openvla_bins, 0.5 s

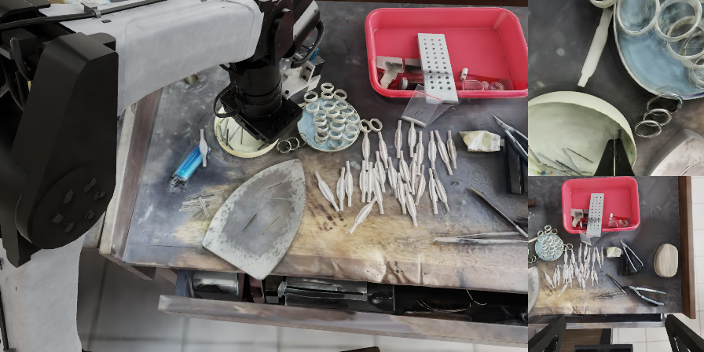R 321 -76 301, 7 -5 100, 100 7 -6, 95. L 1 -62 615, 6 41 91, 70 64 -33, 3. Camera 551, -4 -42 -91

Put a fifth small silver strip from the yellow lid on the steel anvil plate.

128 128 128 128 128 128 255 129 127 129 129 128 128 45
